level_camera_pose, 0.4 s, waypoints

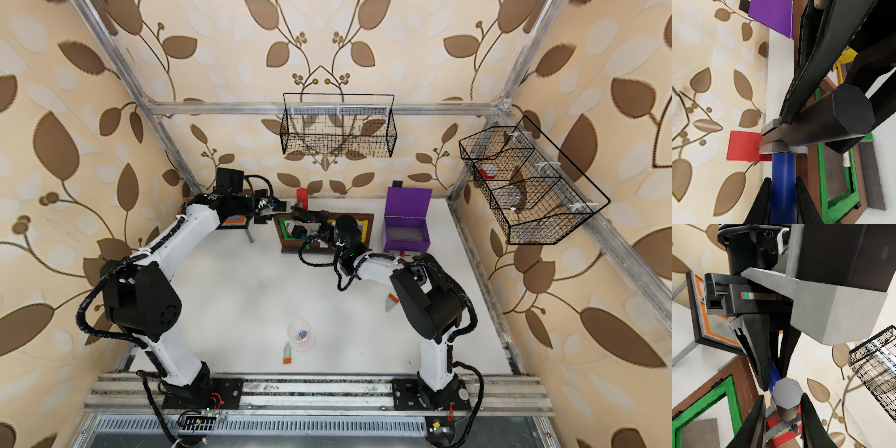R -121 552 488, -82 -12 56, 41 -79 45, 24. L -164 566 525, 73 53 42, -2 64 -77, 14. Camera 801, 0 78 63, 100 0 0
R470638372418488556541421545024 L459642381573553542498564423014

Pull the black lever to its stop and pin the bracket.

R469639372417489555541421546046 L459642381573553542498564423000
